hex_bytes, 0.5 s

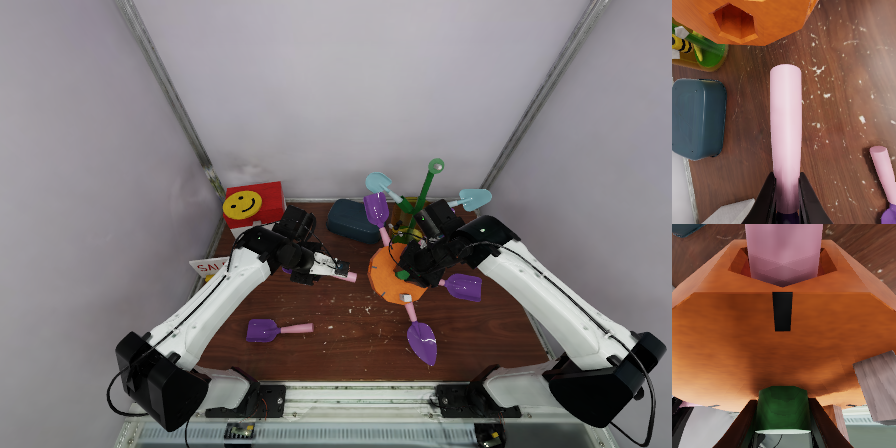R 172 568 305, -35 92 17, 74 38 -56, 32. L -38 586 325, 47 86 22, -23 35 -91, 18. Camera 800, -1 77 64, 100 1 0

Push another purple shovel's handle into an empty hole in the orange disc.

800800800800800800FFF81D80F81A7F7802803FFF
